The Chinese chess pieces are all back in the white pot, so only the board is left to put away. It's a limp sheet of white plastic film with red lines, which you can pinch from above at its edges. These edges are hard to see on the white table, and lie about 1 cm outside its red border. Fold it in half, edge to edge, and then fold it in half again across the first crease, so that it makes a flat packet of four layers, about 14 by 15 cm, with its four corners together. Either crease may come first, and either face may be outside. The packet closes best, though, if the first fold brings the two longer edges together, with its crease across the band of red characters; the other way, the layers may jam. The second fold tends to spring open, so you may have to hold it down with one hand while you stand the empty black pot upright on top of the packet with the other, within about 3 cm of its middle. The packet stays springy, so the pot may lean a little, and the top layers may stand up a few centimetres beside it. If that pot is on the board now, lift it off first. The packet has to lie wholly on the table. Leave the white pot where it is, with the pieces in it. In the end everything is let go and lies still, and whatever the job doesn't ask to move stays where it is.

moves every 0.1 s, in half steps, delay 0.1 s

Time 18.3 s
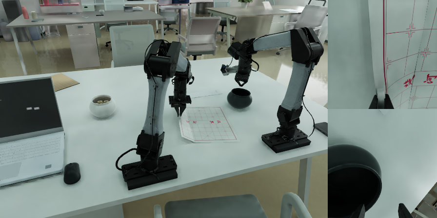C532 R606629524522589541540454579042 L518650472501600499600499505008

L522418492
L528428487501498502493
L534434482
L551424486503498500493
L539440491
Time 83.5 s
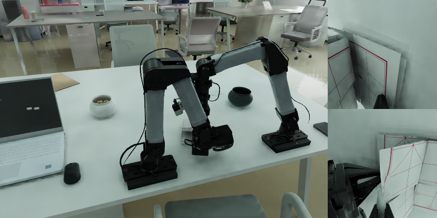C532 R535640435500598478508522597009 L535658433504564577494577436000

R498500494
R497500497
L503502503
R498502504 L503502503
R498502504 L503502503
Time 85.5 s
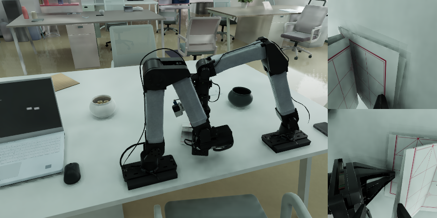C532 R535639432499596473505527596039 L535658433504564577494577436000

R502510548514502498500 L503502503
R503510547514502498500
R502510546514504498500
R503510544513504497500
R503508544513504497500
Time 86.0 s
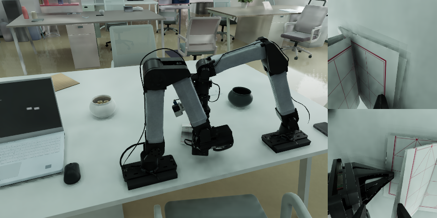C532 R535640433499596473505527596039 L535658433504564577494577436000

R503508544513504497500
R504508541513502497500
R504508536512502498500
R503508529512500498500
R502506521510500497500
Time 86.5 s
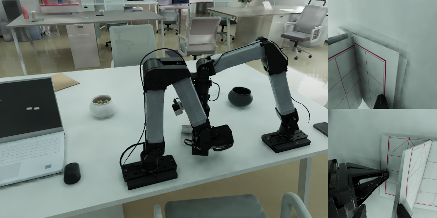C532 R535640436499597475506525597039 L535658433504564577494577436000

R501506517509500498500
R502506514507502499500
R500506513
R501506510
R501506510
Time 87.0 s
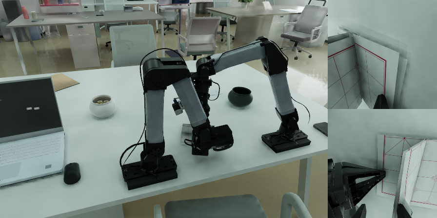C532 R535640437499597477505523597039 L535658433504564577494577436000

R501508510
R499506508
R500496503
R500486497
R499476493503502497494
R500470487502502499494
R499464480497500500492
R497462474496500501495
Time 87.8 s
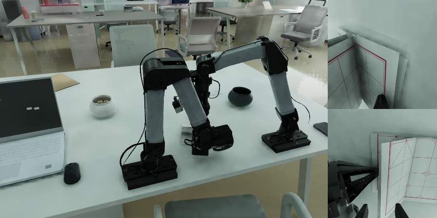C532 R535638439500598482506518598033 L535658433504564577494577436000

R494456474
R494452474497502503500
R496440477501500502500
R499430480507500499500
R499444480
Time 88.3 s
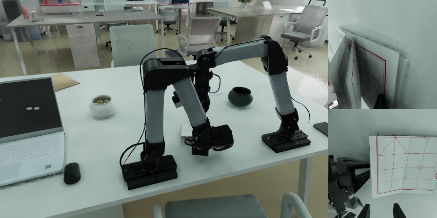C532 R535630440500599485507515599030 L535658433504564577494577436000

R502468477
R509494477496500495500
R505500475495500497500
R499500474493500498500
R498500473492500499500
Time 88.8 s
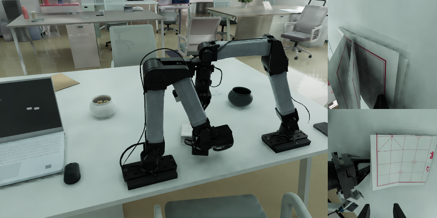C532 R535625440500599489506511599030 L535658433504564577494577436000

R496500477493500501500
R496500483493500501500
R495500488
R495500494
R496500498
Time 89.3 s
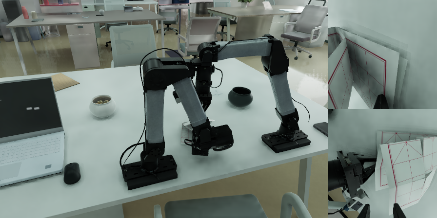C532 R535625437500599487507513599030 L535658433504564577494577436000

R496500498
R496500501
R496500501
hold
hold
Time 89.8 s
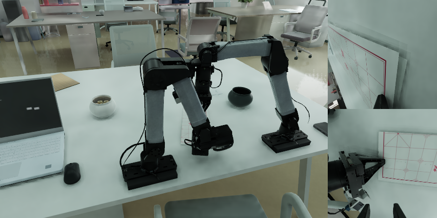C532 R535625437500599485507514599030 L535659433504564577494577436000

hold
hold
hold
hold
hold
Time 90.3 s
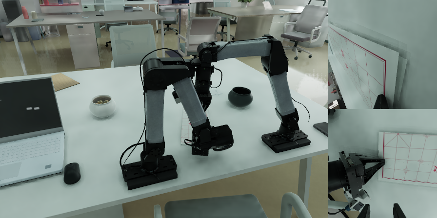C532 R535625437500599485507514599030 L535659433504564577494577436000

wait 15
R530504501498510504493
R560510499494520508493
R578510497492526512500
R576490494490532522493
R563482497486536530493
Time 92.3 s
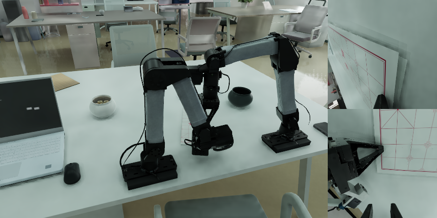C532 R546630436502599484513515598022 L535659433504564577495577436000

R560490497486536527500
R563502497484538524493
R563510494484540524493
R547510494485534523500
R527506495484538524500
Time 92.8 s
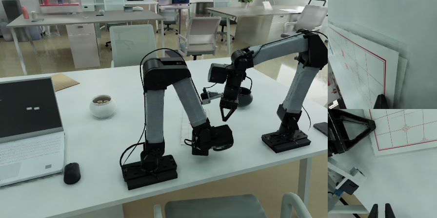C532 R562631436487597480532524592011 L535659433504564577495577436000

R507506496483542527500
R503512497481546527500
R500512497479550528500
R490508498481546527500 L483478504496500501500
R486506499482544525500 L464456510490500501500
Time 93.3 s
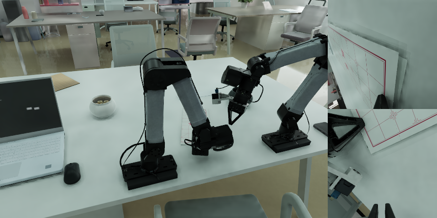C532 R568636436471593477550535579011 L535658433504564576495577436000

R482504500484538524500 L449440511486500502500
R483504501485536523500 L449432533487502503514
R483504501487536524500 L457434552484504506508
R483504501487536524500 L460438565484506509505
R483504501487536524495 L478438573482512507500
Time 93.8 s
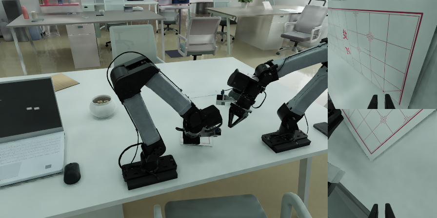C532 R568639435456587478564547561011 L523651438500578563498563422007

R480502504487536524495 L495436580484516503506
R479502502489534525500 L501438588484516500506
R479498502494526521500 L509450566493516501500
R479496502494526521496 L512458571491516502507
R477498507492530522500 L510462578488514502507
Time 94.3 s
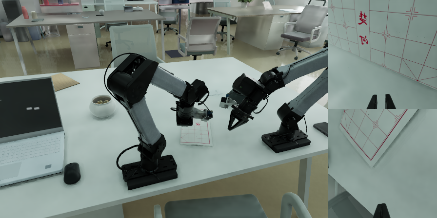C532 R567642435447583481569555546001 L519645449500587550497550413013

R480502507491532523500 L507456601486510502500
R482498507493526519500 L510456583497508500500
R475498508494526521500 L517464580497510500505
R468502509494528524500 L519476578494510502505
R467512507492532525500 L520478601491506502500
